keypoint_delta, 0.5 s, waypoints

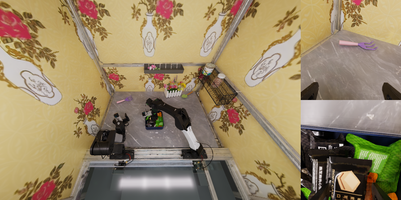R 14 825 447, -14 99 -7, -12 5 99, 57. L -300 776 445, -28 19 94, 94 -16 31, 94. Camera 882, -1 77 64, 100 1 0

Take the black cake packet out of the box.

R501504499499500507501500493 L500500500
